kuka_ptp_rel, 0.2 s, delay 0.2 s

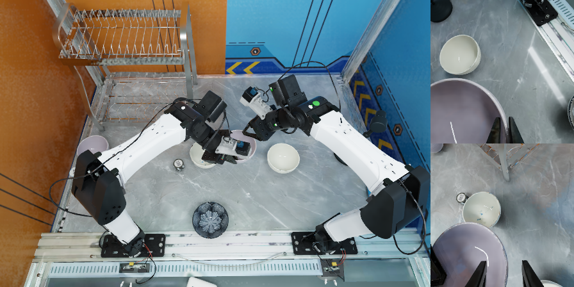R joints 29 85 78 -48 -21 -12, 307 -70 215, 31 55 -77, 75 -64 -15, 35. L joints -42 96 84 -58 34 69, 214 -17 184, -16 -62 -77, -89 42 -15, 8. Camera -134 35 862, 51 0 -86, -1 -100 -1

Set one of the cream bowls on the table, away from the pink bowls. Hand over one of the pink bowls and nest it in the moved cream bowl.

R: PTP_REL {A1 -0.05, A2 0.23, A3 0.01, A4 -0.03, A5 -0.03, A6 -0.04}
R: GRIP(36.2)
L: PTP_REL {A1 -0.08, A2 0.04, A3 0.16, A4 -0.03, A5 -0.04, A6 -0.09}
L: GRIP(0.0)
